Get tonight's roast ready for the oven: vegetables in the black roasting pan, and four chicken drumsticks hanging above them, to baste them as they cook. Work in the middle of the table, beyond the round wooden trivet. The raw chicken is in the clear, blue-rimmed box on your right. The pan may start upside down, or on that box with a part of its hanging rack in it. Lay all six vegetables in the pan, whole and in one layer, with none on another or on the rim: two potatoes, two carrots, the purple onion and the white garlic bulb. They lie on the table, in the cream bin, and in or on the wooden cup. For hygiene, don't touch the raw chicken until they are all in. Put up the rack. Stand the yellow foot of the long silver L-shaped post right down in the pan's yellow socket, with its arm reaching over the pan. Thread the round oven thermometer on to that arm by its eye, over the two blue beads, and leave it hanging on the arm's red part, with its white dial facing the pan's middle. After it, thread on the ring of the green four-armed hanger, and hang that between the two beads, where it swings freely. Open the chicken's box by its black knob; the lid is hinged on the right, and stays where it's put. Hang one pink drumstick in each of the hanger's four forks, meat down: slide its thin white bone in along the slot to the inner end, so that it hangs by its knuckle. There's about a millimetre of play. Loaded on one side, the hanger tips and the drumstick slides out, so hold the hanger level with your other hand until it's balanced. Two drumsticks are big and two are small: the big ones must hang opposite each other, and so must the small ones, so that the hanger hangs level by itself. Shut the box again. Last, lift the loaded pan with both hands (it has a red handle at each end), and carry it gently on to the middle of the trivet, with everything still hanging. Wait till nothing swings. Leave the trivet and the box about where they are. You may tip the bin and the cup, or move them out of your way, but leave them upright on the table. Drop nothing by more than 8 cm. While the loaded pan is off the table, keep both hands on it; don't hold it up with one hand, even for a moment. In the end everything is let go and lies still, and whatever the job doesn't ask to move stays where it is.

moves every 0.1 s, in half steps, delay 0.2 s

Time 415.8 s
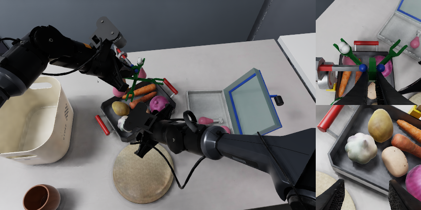C558 R492641314458580542548480585051 L481602338557572540559498419008

R568530495483474457500
R580526497481476456500
R585522498481476454500
R593516501483478453500
R595510501483480453500
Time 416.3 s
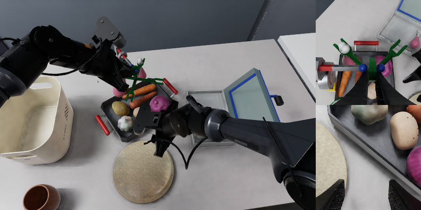C558 R503645314475593527529480594051 L481602338557572540559498419008

R573506502487486466500
R573502502489490466500
R581498503487490466500
R574498504489492468500
R580492505487492466500
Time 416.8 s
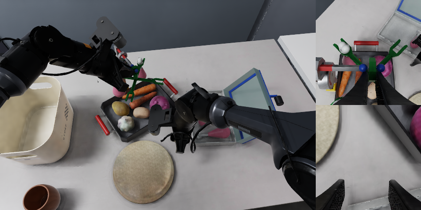C558 R520645315499599517513483598051 L481602338557572540559498419008

R585488503488494464500
R580486505487494466500
R577486502487496468505
R569486501489498470505
R561484500490498474500
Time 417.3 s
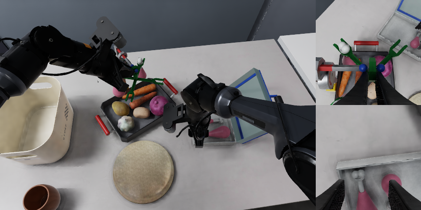C558 R533643317518598511506488599052 L481602338557572540559498419008

R553486500492498476500
R543488499493498481500
R533492499494500485500
R527494498496500487500
R524494500496500489500
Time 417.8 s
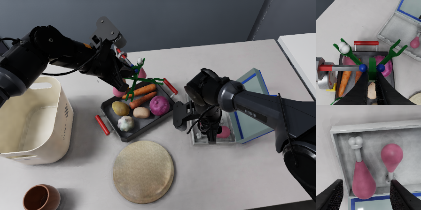C558 R543640317531595506504492600054 L481602338557572540559498419008

R524494500496500489500
R524494500496500489500
R526494500496500489500
R522494500496500489500
R516496499495500491500
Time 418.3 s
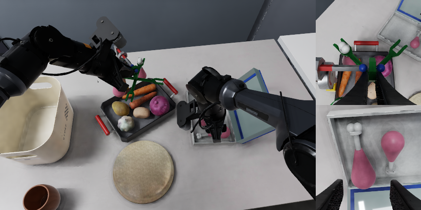C558 R547639317536593505503493600054 L481602338557572540559498419008

R512498498497500493500
R509500497
R509500497
R509500497
R507502497
R507500497
R505502497
